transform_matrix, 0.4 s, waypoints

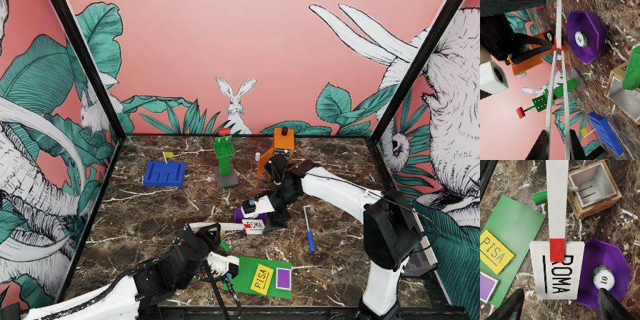R 266 -15 114, -18 48 -86, 95 32 -2, 74. L 208 125 172, 83 -38 -41, -19 49 -85, 21. Camera -129 65 887, 64 -1 -77, 0 -100 2
right matrix: -0.266 0.948 -0.176 0.266 0.819 0.319 0.478 -0.015 0.509 -0.017 -0.861 0.114; gripper: 0.074
left matrix: -0.526 -0.191 0.829 0.208 -0.784 0.487 -0.385 0.125 -0.330 -0.852 -0.406 0.172; gripper: 0.021

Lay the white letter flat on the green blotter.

right matrix: -0.260 0.945 -0.200 0.258 0.808 0.327 0.491 -0.004 0.529 -0.034 -0.848 0.095; gripper: 0.075
left gripper: 0.009
